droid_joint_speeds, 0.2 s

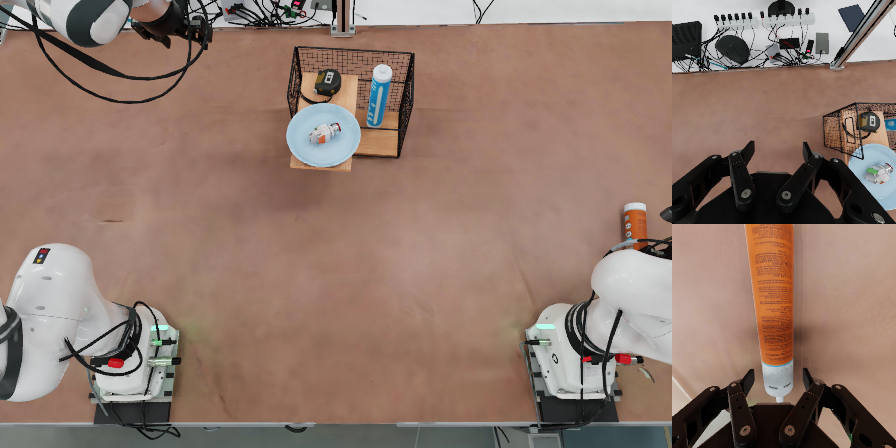R joints -46 -1 -10 -167 -1 150 -43, 142 -737 29, -16 22 -96, -22 -96 -18, 78. L joints 85 17 -110 -119 29 129 -33, 584 352 355, 34 -3 -94, -9 -100 0, 80. Camera -89 22 1038, 35 1 -94, -1 -100 -1

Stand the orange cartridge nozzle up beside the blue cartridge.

[0.00, 0.01, 0.00, 0.00, 0.00, 0.01, 0.00, 0.17, 0.00, 0.00, 0.00, 0.00, 0.00, 0.00, 0.00, 0.10]
